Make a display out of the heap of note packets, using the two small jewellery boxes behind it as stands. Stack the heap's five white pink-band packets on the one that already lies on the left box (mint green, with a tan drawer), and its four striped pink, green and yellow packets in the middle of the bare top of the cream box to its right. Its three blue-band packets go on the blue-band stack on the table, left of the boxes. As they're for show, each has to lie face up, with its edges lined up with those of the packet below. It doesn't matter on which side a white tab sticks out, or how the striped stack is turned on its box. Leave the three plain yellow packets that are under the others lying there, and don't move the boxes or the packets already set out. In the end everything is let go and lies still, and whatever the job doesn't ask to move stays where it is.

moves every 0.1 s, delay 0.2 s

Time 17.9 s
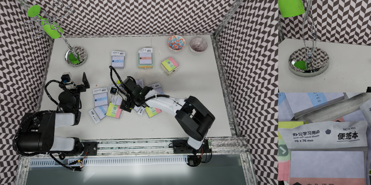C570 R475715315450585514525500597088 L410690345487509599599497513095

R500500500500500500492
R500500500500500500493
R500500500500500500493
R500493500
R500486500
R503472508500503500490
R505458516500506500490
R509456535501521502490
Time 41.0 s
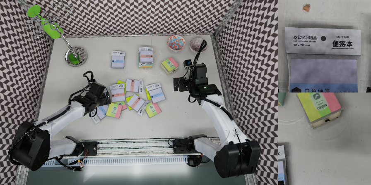C570 R556692336491582556599500515094 L439718319496591542598495519095

L500508495498502498500
L499507495
L499505496
L500502499
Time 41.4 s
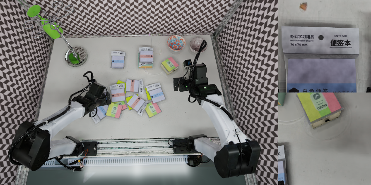C570 R556692336491582556599500515094 L440719318498591542598494518095

hold
hold
hold
hold
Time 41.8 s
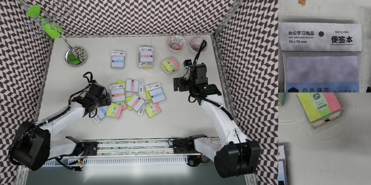C570 R556692336491582556599500515094 L440720318499591541598493517095

L498501499500499501473
L496502499500499501473
L496502499500499501486
L497502499500499501493
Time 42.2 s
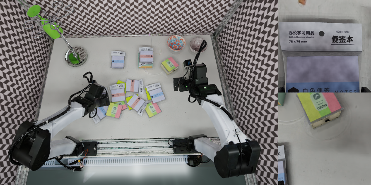C570 R556692336491582556599500515094 L440720318499591541598493517079

L499493499499500501493
L501485499499500501493
L508472508
L516459518501501501490
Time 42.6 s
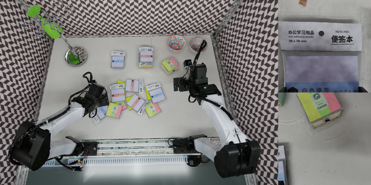C570 R556692336491582556599500515094 L440720318499591541598493517076

L533460541504503501490
L545473553505505503490
L551490560504506505490
L553495563505507506490
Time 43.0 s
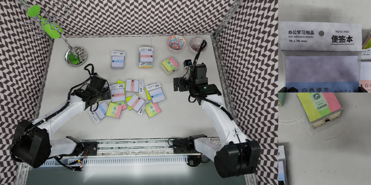C570 R556692336491582556599500515094 L446710327500590543599493515076

L552491565507507505490
L552488565509507505490
L544488555508507504490
L537490546506506505490
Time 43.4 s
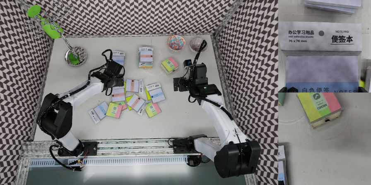C570 R556692336491582556599500515094 L462712348500589545600496507076

L526492531504505505490
L519493522503504504490
L511493509502502504490
L506493504502501503490
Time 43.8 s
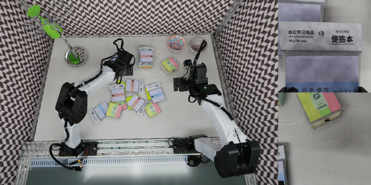C570 R556692336491582556599500515094 L473711363501586550600498502076

L504493501
L504493501
L504493501
L504493501
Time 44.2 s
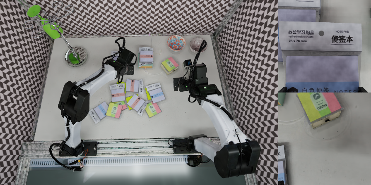C570 R556692336491582556599500515094 L475711365500586551600500500076

L504493502
L503494503
L501497502
hold
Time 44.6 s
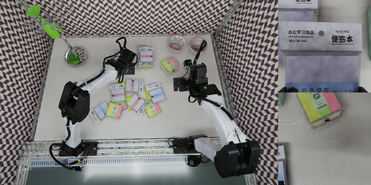C570 R556692336491582556599500515094 L476709365500586552600501500076

L500502499
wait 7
L496500505
L492499510
L484497521499501499490
L478494529
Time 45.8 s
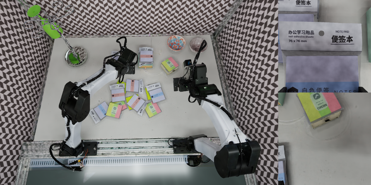C570 R556692336491582556599500515094 L476709366499585552600501499076

L470494537
L469496537
L476506530499503499490
L482514523499504499490
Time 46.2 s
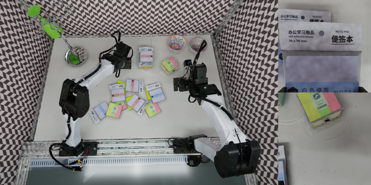C570 R556692336491582556599500515094 L470708373499585553600501500076

L491519512498504499490
L498518509500503498490
L502512507502503497490
L502508506503502497490
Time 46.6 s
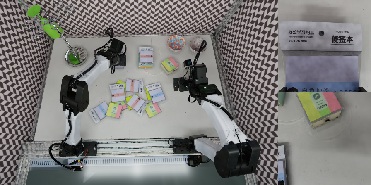C570 R556692336491582556599500515094 L462713381498587550600502499076

L500506504502501497490
L500504503
L500502503
L499503503
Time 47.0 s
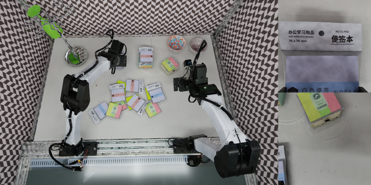C570 R556692336491582556599500515094 L463716381500586551600502498076

L499503502
L499503502
L498503501
L498502501
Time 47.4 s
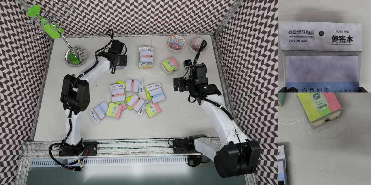C570 R556692336491582556599500515094 L463716382501585552600501498076

L498501501
hold
hold
hold
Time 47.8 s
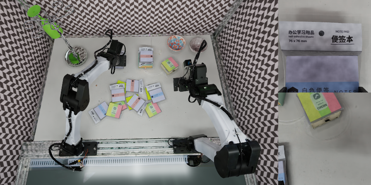C570 R556692336491582556599500515094 L462716382502585552600499498076

hold
L500500499499500500520
L500500499500500500520
L500500499500500500514
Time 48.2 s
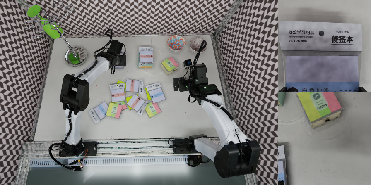C570 R556692336491582556599500515094 L462716382502585552600499498078

hold
hold
hold
R493501497500497500500 L500491498
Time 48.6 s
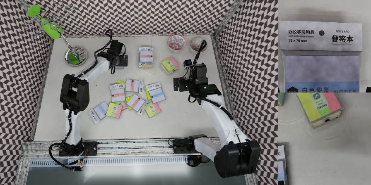C570 R556692336491582556599500515094 L462716382502585552600499498094

R486503493500494500500 L500482497
R469507485499487500500 L499460492
R454508477500481500500 L498438489
R439508470501475500500 L487423475502501500500
R431508466501472500500 L475415463505501499500
R427509466501470500500 L460435447505502499500
